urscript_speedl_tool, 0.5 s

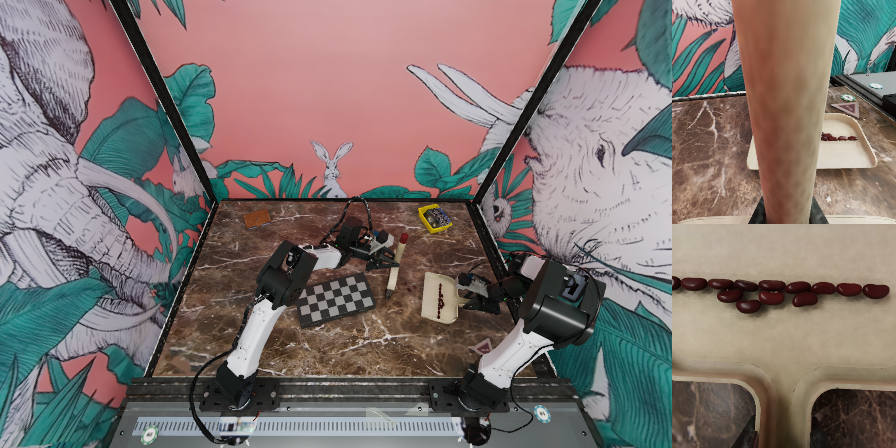R 425 833 371, -51 85 7, 28 9 95, 25. L 199 753 476, 95 13 -28, -27 -5 -96, 20. Camera 874, 0 76 65, 100 0 0

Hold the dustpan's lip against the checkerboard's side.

speedl(in_tool([-0.003, -0.006, 0.023, 0.03, 0.03, 0.01]), a=5) # right
rq_move(255) # right
speedl(in_tool([-0.025, -0.002, 0.022, 0.06, 0.14, 0.02]), a=5) # left
rq_move(255) # left
